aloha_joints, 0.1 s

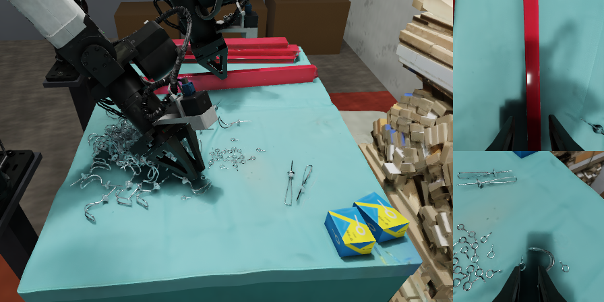R joints 25 91 30 -1 41 47, 310 -205 22, 60 -44 -66, -56 -83 4, 20. L joints -27 104 65 -31 -13 -29, 370 87 46, 40 4 -92, 9 -100 -1, 37. Camera 331 -604 391, 6 76 -64, 100 -7 0
[-0.463, 1.818, 1.142, -0.545, -0.221, -0.510, 0.39, 0.444, 1.584, 0.526, -0.023, 0.715, 0.829, 0.21]

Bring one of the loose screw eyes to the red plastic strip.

[-0.461, 1.833, 1.120, -0.491, -0.218, -0.509, 0.32, 0.445, 1.600, 0.542, 0.008, 0.715, 0.830, 0.20]
